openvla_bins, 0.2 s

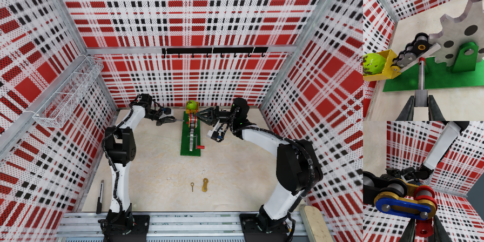R 82 -23 677, -100 -4 6, -3 -42 -91, 22. L -53 -9 848, 88 21 42, -6 93 -35, 18. Camera 806, -1 -64 -77

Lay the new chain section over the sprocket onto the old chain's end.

128 128 128 128 128 128 18 128 128 128 128 128 128 7
